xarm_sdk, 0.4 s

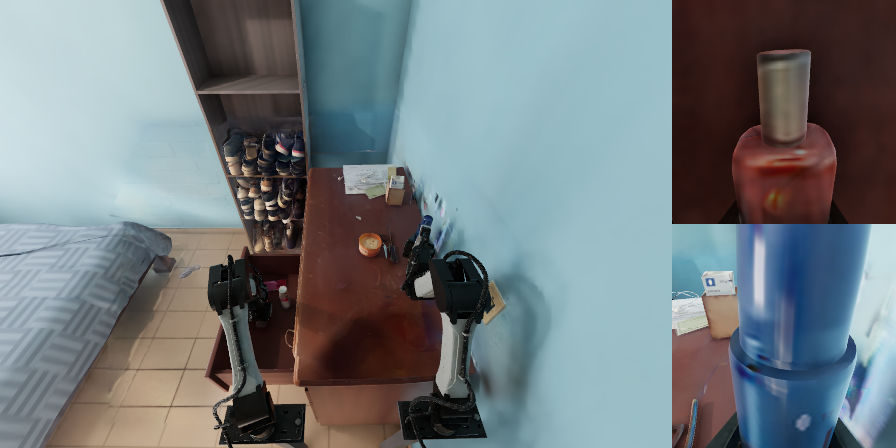R 534 -287 110, 94 -35 -7, -35 -94 1, 45. L 374 344 -201, 7 0 -100, 0 -100 0, 39. Camera -96 43 839, 70 -1 -72, -2 -100 0
right.set_servo_cartesian([534.5, -287.1, 109.7, 174.0, -86.2, -14.4])
right.set_gripper_position(411)
left.set_servo_cartesian([373.8, 343.7, -200.9, -180.0, -4.1, -0.2])
left.set_gripper_position(353)

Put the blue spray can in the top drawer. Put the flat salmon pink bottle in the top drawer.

right.set_servo_cartesian([534.5, -287.1, 109.8, 175.7, -86.1, -16.0])
right.set_gripper_position(318)
left.set_servo_cartesian([375.2, 343.3, -208.9, -179.8, -4.6, 0.1])
left.set_gripper_position(283)
